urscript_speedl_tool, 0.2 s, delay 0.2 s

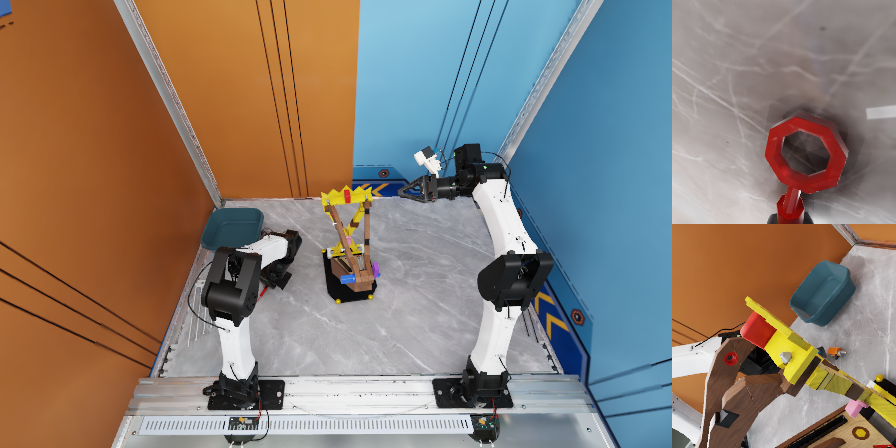R 179 536 565, -96 26 12, 28 75 60, 38. L -249 859 447, -46 89 -5, 83 41 -38, 9. Camera 876, -1 76 64, 100 1 0

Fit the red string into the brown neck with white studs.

speedl(in_tool([-0.022, 0.041, 0.030, -0.14, -0.07, 0.04]), a=5) # right
rq_move(153) # right
speedl(in_tool([-0.022, -0.017, -0.046, 0.00, 0.01, 0.00]), a=5) # left
rq_move(255) # left
